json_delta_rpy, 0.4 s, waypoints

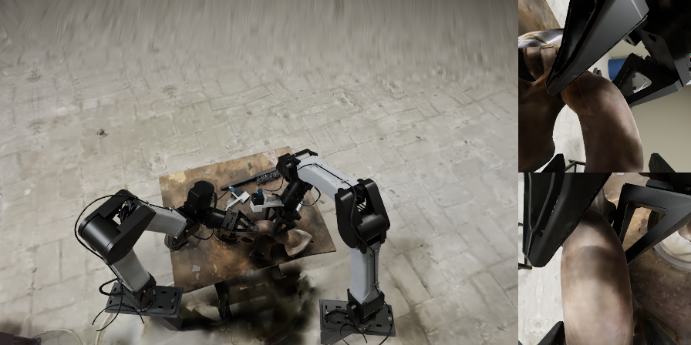R 213 -47 111, -54 44 -72, 84 36 -41, 63. L 189 8 129, -20 -97 -17, -19 -13 97, 65. Camera -190 -24 977, 57 3 -82, 7 -100 2

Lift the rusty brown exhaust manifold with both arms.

{"right": {"position": {"x": 4.7, "y": -8.5, "z": 16.2}, "rotation": {"roll": -2.9, "pitch": -1.6, "yaw": -1.8}, "grip": 0.67}, "left": {"position": {"x": 12.7, "y": 17.3, "z": 7.2}, "rotation": {"roll": -2.0, "pitch": -4.1, "yaw": 1.4}, "grip": 0.69}}
